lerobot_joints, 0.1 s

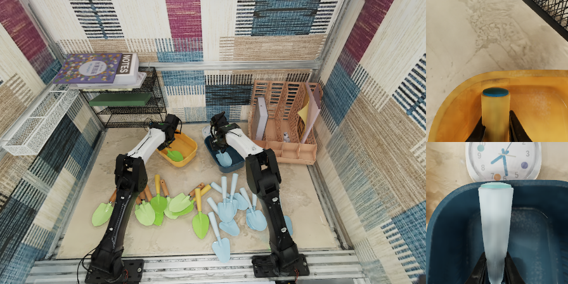R joints 22 136 118 -45 1 1, 531 -96 59, 42 15 -90, 35 -94 0, 20. L joints -18 152 141 -59 -31 -58, 575 209 38, 42 40 -82, 71 -70 2, 23. Camera -120 -60 882, 64 -1 -77, -3 -100 -1
{"right_j1.pos": 21.7, "right_j2.pos": 135.5, "right_j3.pos": 117.9, "right_j4.pos": -44.9, "right_j5.pos": 0.8, "right_j6.pos": 1.2, "right_grip.pos": 21, "left_j1.pos": -18.0, "left_j2.pos": 152.3, "left_j3.pos": 140.9, "left_j4.pos": -59.4, "left_j5.pos": -31.0, "left_j6.pos": -58.3, "left_grip.pos": 25}

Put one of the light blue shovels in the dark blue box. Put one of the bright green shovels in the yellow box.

{"right_j1.pos": 22.3, "right_j2.pos": 136.3, "right_j3.pos": 115.5, "right_j4.pos": -47.9, "right_j5.pos": 1.3, "right_j6.pos": 2.1, "right_grip.pos": 39, "left_j1.pos": -18.4, "left_j2.pos": 152.3, "left_j3.pos": 141.0, "left_j4.pos": -57.5, "left_j5.pos": -31.2, "left_j6.pos": -57.4, "left_grip.pos": 38}
